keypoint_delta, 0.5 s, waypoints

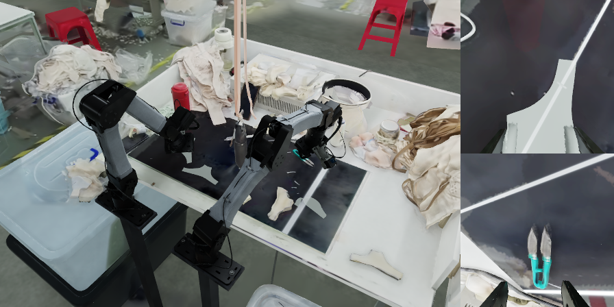R 280 901 985, -3 95 32, -81 17 -57, 49. L -184 924 1041, 7 82 57, 100 -9 0, 59. Camera 944, 0 68 74, 100 0 0

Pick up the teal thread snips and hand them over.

R502529502488506489496498495 L505487502565492426615480526
